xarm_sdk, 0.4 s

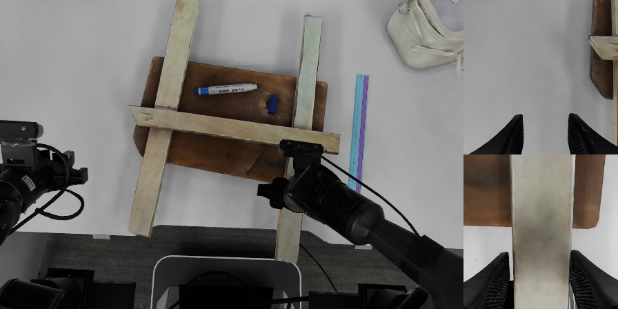R 201 -123 82, 9 -1 -100, -11 -99 0, 44. L 234 284 204, 52 0 -85, -1 -100 0, 34. Camera 102 -9 859, 22 1 -98, 4 -100 0
right.set_servo_cartesian([201.4, -122.5, 82.2, 180.0, -5.3, -6.3])
right.set_gripper_position(376)
left.set_servo_cartesian([234.2, 283.9, 203.8, -179.7, -31.2, -0.7])
left.set_gripper_position(290)

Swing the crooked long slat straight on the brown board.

right.set_servo_cartesian([201.3, -122.4, 78.6, 179.9, -5.3, -6.4])
right.set_gripper_position(565)
left.set_servo_cartesian([234.1, 283.9, 203.6, -179.7, -31.2, -0.6])
left.set_gripper_position(294)
